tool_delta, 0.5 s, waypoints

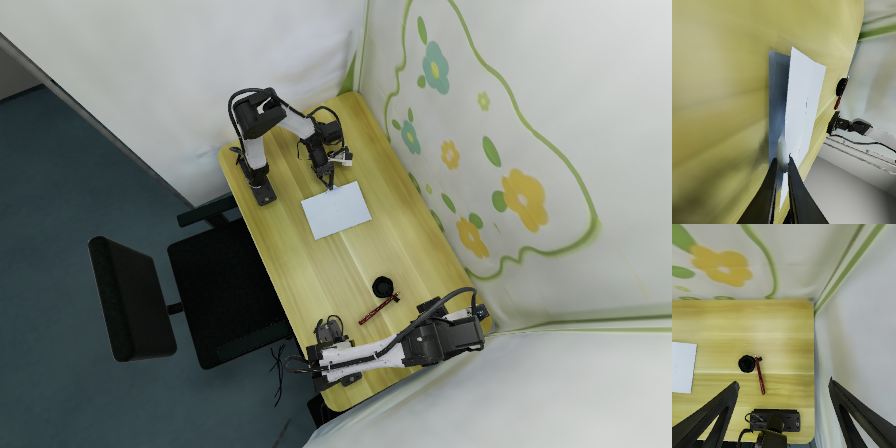R 269 1001 30, 41 88 22, 44 2 -90, 92. L -28 1291 511, 34 60 -73, 26 -80 -54, 9. Camera 1320, 0 96 28, 100 0 0

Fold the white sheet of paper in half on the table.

R500500500 L498495503498499500491
